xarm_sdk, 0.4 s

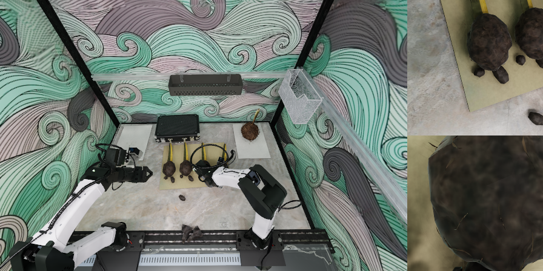R 294 -134 31, 49 -22 -84, -40 -92 0, 19. L 253 220 168, 46 -34 -82, -20 -94 28, 78. Camera -128 -67 880, 65 0 -76, -1 -100 -1
right.set_servo_cartesian([294.4, -134.2, 31.5, 179.7, -32.5, -23.4])
right.set_gripper_position(179)
left.set_servo_cartesian([253.3, 220.2, 168.0, 161.1, -30.1, -2.3])
left.set_gripper_position(720)

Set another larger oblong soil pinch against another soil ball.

right.set_servo_cartesian([295.5, -134.3, 20.9, 180.0, -31.6, -23.4])
right.set_gripper_position(131)
left.set_servo_cartesian([253.2, 220.0, 168.0, 161.1, -30.1, -2.3])
left.set_gripper_position(728)
